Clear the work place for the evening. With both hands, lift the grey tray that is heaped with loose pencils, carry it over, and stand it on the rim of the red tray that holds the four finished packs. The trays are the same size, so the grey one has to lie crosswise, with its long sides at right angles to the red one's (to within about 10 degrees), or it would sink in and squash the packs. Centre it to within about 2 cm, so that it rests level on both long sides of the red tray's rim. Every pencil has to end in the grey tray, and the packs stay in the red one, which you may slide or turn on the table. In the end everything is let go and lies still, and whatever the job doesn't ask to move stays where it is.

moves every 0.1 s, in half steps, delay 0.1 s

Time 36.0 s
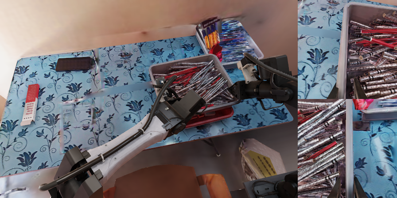C559 R587649352474578556596516523019 L516651338487566574596489527020

R519438478519500494500 L496408481505506491500
R524442473511502491500 L498402469505506493500
R526446467506502489500 L497410461
R526444471504502488500 L499418458
R525428479508502489500 L501416462
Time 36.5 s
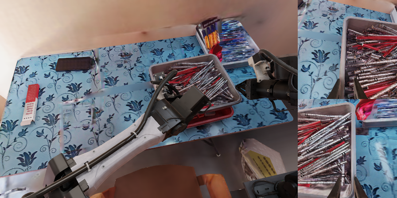C559 R588637346471574560595517525019 L517639334490565576595485526020

R524434485509502489500 L498418471
R523448491508502489500 L495422479
R521472497506502489500 L491436489
R518484500506502487500 L491450495
R518490502506502487500 L490460497
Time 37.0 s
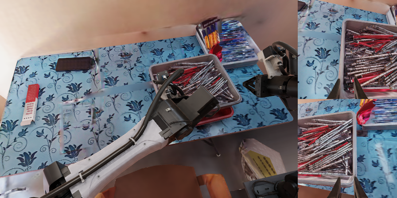C559 R588628343470573561595518526019 L518632329491565576595484525020

R518492502506502487500 L490462497
R518492502504502486500 L490462497
R520492503504502486500 L490462497
R520492503506502487500 L490464497
R518492502506502487500 L490464497
